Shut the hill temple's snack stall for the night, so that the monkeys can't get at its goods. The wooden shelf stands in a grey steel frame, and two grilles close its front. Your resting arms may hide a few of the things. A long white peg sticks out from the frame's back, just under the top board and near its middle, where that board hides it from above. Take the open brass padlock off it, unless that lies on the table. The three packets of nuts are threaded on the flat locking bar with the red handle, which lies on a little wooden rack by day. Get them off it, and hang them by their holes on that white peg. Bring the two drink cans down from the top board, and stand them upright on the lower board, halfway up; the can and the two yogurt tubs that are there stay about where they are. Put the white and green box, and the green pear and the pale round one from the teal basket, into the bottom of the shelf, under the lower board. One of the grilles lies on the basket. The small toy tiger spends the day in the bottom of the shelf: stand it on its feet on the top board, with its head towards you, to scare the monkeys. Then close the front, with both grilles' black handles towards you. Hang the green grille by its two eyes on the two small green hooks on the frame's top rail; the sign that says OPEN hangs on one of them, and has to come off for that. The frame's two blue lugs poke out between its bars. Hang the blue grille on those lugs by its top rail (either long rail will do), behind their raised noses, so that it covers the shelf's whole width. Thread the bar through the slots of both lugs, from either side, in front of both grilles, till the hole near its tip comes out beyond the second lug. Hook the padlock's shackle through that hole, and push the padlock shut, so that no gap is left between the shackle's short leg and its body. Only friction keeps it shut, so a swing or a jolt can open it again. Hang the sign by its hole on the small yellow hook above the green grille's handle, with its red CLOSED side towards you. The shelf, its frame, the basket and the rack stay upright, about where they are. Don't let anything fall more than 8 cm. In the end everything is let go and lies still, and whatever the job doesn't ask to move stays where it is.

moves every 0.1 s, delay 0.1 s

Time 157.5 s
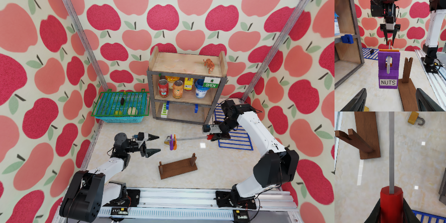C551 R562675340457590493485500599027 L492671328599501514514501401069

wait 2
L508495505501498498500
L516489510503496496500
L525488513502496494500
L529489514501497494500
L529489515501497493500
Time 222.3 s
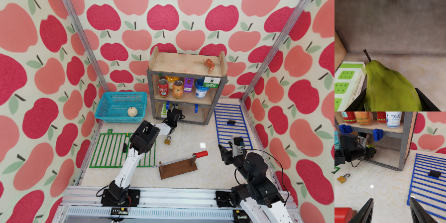C551 R575667329474532591596499528054 L519707419513531594599501486062

L503514507498501501490
L502514507
L501514504
L499514503
L499514502
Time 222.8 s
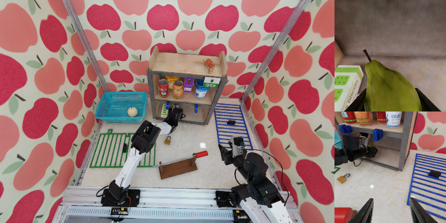C551 R575667329474532591596499528054 L520707420513530594599500486062

L499514501
L499514501
L499514501
L499514501
L499514501
L499514501
L499513500
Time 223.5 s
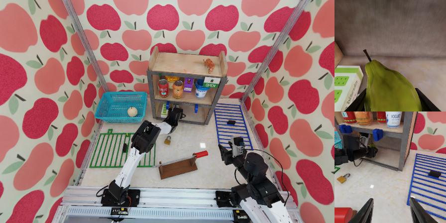C551 R575667329474532591596499528054 L520707421514530594599500486062

L499509499
L500505499
L501503499
L500503499
L500503499
L500503499
L500503499
L500503499
L500503499
L500503499
L500503500
L500502500
hold
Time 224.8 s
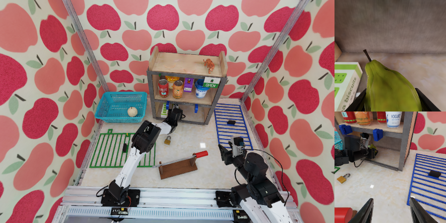C551 R575667329474532591596499528054 L520710421514532594599501485062

hold
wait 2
L500502500501500499490
L501502501502500499490
hold
L501500501
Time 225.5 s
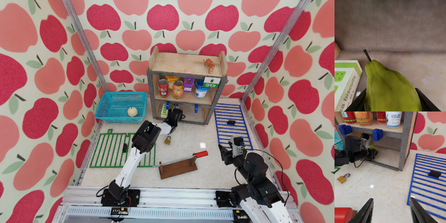C551 R575667329474532591596499528054 L520711421514533593599501485062

L501496501502500498515
L501495501502500498515
L501495501502500498511
L500495501
L501495501
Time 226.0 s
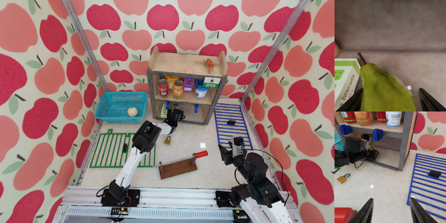C551 R575667329474532591596499528054 L520712421514533593599501485076

L500496501
L501492494
L502487488502499499500
L501485481502499498500
L498481477503498497500
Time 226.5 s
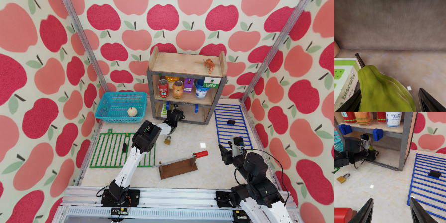C551 R575667329474532591596499528054 L519713420514533593599501485076

L499473472504498496500
L500474468504498496500
L499474465504498496500
L497474463505498496500
L495475460505498496500
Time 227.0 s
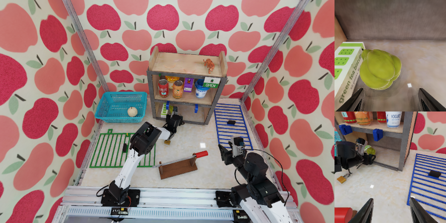C551 R575667329474532591596499528054 L517714409513534593599502485076

L496476458504498495500
L493477460503499496517
L490478463503500496517
L477481470501499497509
L468483477500497498500
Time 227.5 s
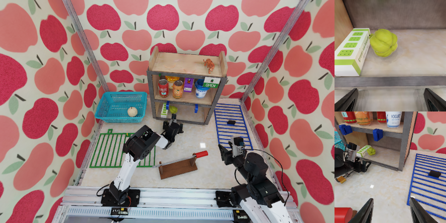C551 R575667329474532591596499528054 L513714391514536592599503483093

L468484482499497499500
L466484482497496500500
L463487480495495501500
L469490479494495502500
L468487478493494503500
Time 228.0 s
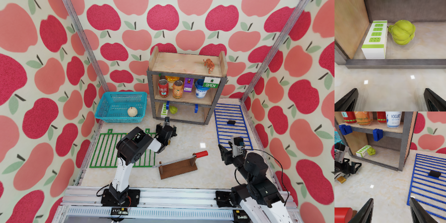C551 R575667329474532591596499528054 L501713385510541591599506487093

L465484476492493505500
L467485478493492505500
L465475483492492504500
L464470486490492504500
L458466488487493504500
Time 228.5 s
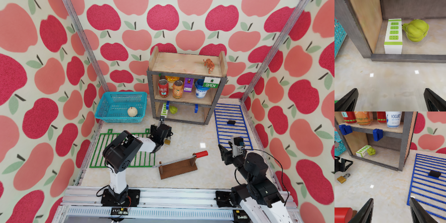C551 R575667329474532591596499528054 L490705380501550587599510493093

L458461491485495502500
L457464496482499500500
L454469497480501500500
L454482498478503500500
L459492497478505499500
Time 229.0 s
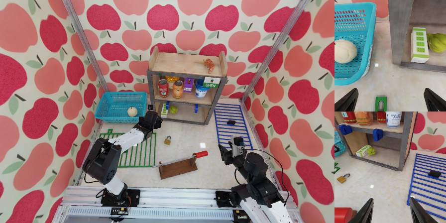C551 R575667329474532591596499528054 L470689385495562578600508500093

L469498494480506498500
L472501497482506497500
L472503501483506497500
L470505505484505496500
L469506507484504496500
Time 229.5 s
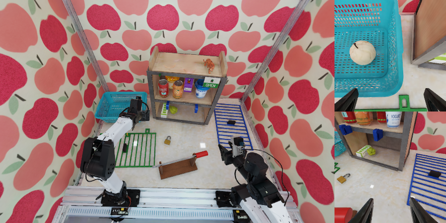C551 R575667329474532591596499528054 L454686390499575566600504497093

L471507509485504496500
L478508506487505497500
L481513505487505498500
L485515504487505499500
L489512504489504499500
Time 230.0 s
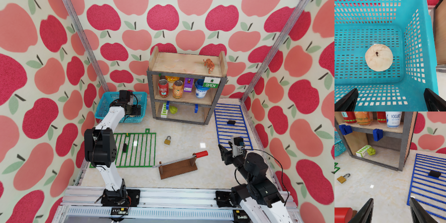C551 R575667329474532591596499528054 L443687398501583556600501496093

L491512502490504500500
L494511500491503500500
L495510501492503500500
L496509499493502500500
L497507498494502500500
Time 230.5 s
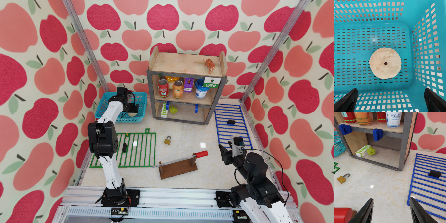C551 R575667329474532591596499528054 L438692402502587549600501493093

L497504498495501500500
L497503500496501499500
L497503500496501499500
L497504500496501499500
L499504498496501500500
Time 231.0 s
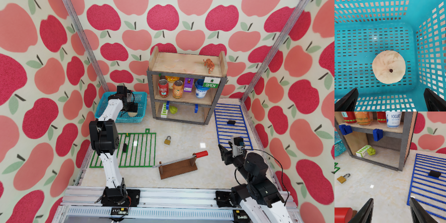C551 R575667329474532591596499528054 L436693405502588547600501493093

L501503496497501500500
L501502494
L501501494
L501501494
L501501494
L501501494
L501501494
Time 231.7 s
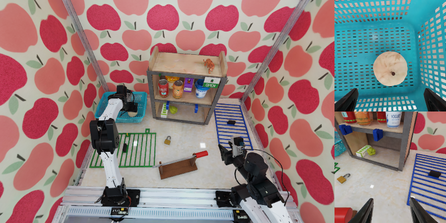C551 R575667329474532591596499528054 L436694405502589545600501492093

L501500495
L501499497
L501499498
L501499498
L501499498
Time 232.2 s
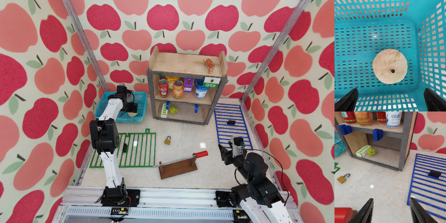C551 R575667329474532591596499528054 L436694404502590544600501492093

L501499498
L501499499
L501499499
L501499498
L501499498
L501499499
L501499499
L501499498
L501499499
L501499498
L501499499
L501499499
L501499498
L500498500503497499500
L499497502507494499500
L500506504506495499500
L502509506506496500500
L502502518508498500500
L502504524509498500500
L501511523507498500500
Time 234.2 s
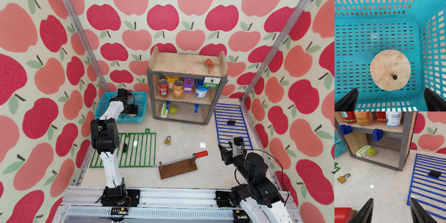C551 R575667329474532591596499528054 L436699406502588547600500494093

L501518521504498500500
L500516518503498501500
L500511515503498501500
L500506512503498501500
L501503510
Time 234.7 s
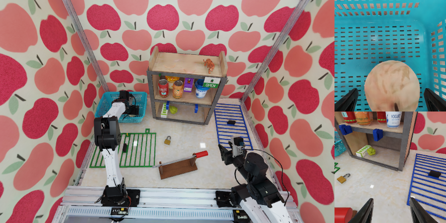C551 R575667329474532591596499528054 L436708410502588548600500495093

L501504509502499500500
L501506508
L501507508500499500500
L501507507
L501503506
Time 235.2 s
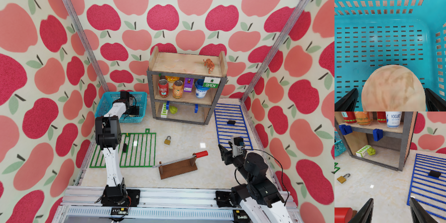C551 R575667329474532591596499528054 L435710412502588547600500495093

L502501503
L502500503
L502500503
L501500503
L501499503
L501500503
L502500503
L502500503
L501500503
L501500503
L501500503
L501500503
L501500503
L501499503
L501499502
